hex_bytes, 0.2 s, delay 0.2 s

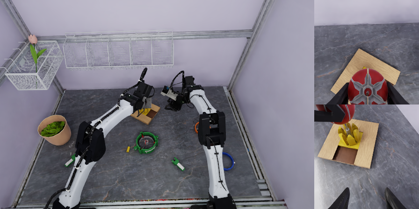R 58 817 660, -66 71 23, 33 1 94, 54. L -83 777 655, 2 73 69, 100 -1 -2, 55. Camera 888, 0 78 63, 100 1 0

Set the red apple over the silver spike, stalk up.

8008008008008008006D37F780080780080080086D
